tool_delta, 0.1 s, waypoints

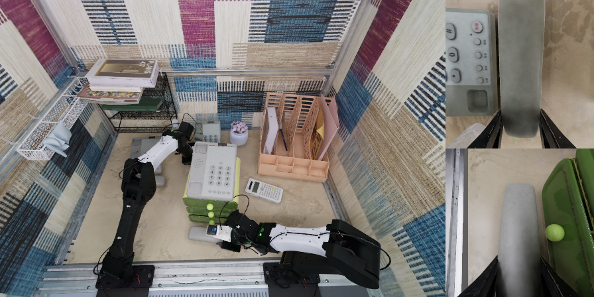R -14 860 259, -64 75 20, 14 -14 98, 52. L -145 860 640, 28 94 21, 7 20 -98, 47. Camera 896, 0 77 64, 100 1 0

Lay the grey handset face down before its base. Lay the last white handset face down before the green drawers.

R497499500500499500523 L498499503501499500519
